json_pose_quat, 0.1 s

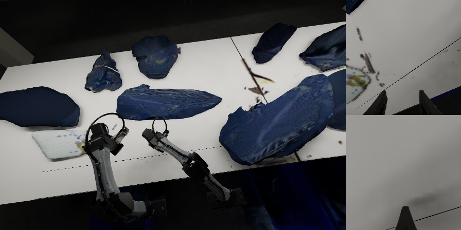R 356 132 28, 8 8 -99, -59 -80 -11, 0. L 358 354 201, 23 9 -97, -67 -71 -22, 46. Camera 119 14 967, 45 -1 -89, -13 -99 -6
{"right": {"position": [0.356, 0.132, 0.028], "rotation": [0.048, -0.949, 0.311, -0.024], "gripper": 0.000}, "left": {"position": [0.358, 0.354, 0.201], "rotation": [0.084, -0.921, 0.370, -0.091], "gripper": 0.046}}

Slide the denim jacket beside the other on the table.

{"right": {"position": [0.357, 0.131, 0.034], "rotation": [0.048, -0.949, 0.311, -0.025]}, "left": {"gripper": 0.047}}
